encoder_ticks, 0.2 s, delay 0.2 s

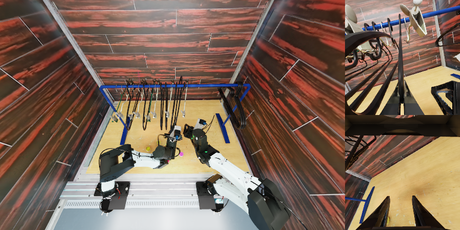R joints 29 62 28 15 16 42, 335 -172 184, 92 20 -33, -3 -83 -56, 46. L joints -68 115 58 88 -54 41, 302 -75 266, 94 -16 29, -9 -96 -26, 4. Camera -47 -63 796, 62 0 -79, -1 -100 0
2374,2756,2368,2213,2231,2530,46,1274,3362,2707,3049,1429,2511,4

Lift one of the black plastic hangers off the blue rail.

2382,2755,2379,2214,2231,2528,46,1273,3371,2712,3045,1420,2507,0
